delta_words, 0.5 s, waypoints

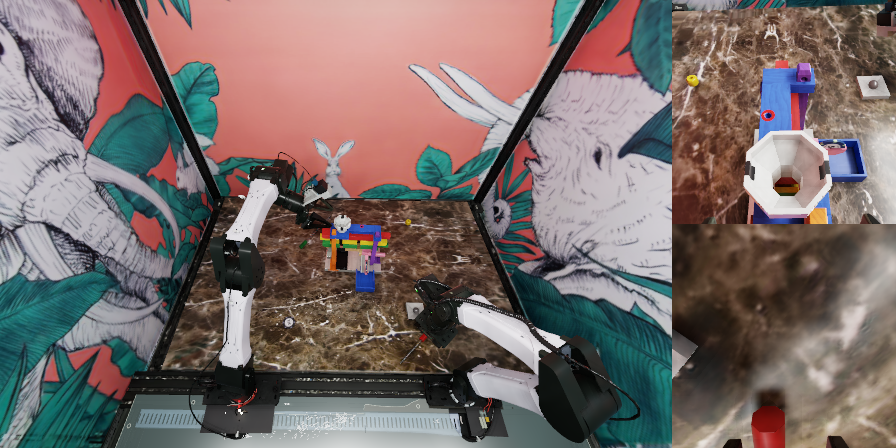R 290 841 272, 3 100 2, 66 0 -75, 39. L -18 628 556, 87 49 -5, -6 0 -100, 67. Camera 874, 1 77 64, 100 -1 0

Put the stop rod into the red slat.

R left 1 down 15 away 5 tipaway 1 open 1 L right 0 open 1
